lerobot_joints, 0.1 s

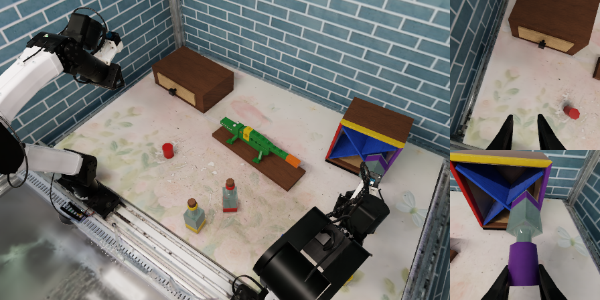R joints -15 82 20 39 -16 -11, 368 -356 111, 92 4 -38, 7 -100 7, 33. L joints 16 58 60 -57 1 1, 250 372 226, 55 15 -82, 25 -97 -1, 30. Camera -164 -296 817, 51 35 -78, 57 -82 0
{"right_j1.pos": -15.0, "right_j2.pos": 82.4, "right_j3.pos": 20.0, "right_j4.pos": 39.0, "right_j5.pos": -15.9, "right_j6.pos": -11.2, "right_grip.pos": 35, "left_j1.pos": 16.3, "left_j2.pos": 57.7, "left_j3.pos": 59.8, "left_j4.pos": -57.4, "left_j5.pos": 0.7, "left_j6.pos": 1.3, "left_grip.pos": 32}

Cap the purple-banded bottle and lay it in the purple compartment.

{"right_j1.pos": -14.8, "right_j2.pos": 83.4, "right_j3.pos": 19.8, "right_j4.pos": 38.0, "right_j5.pos": -16.4, "right_j6.pos": -11.5, "right_grip.pos": 15, "left_j1.pos": 16.3, "left_j2.pos": 57.7, "left_j3.pos": 59.8, "left_j4.pos": -57.4, "left_j5.pos": 0.7, "left_j6.pos": 1.3, "left_grip.pos": 32}
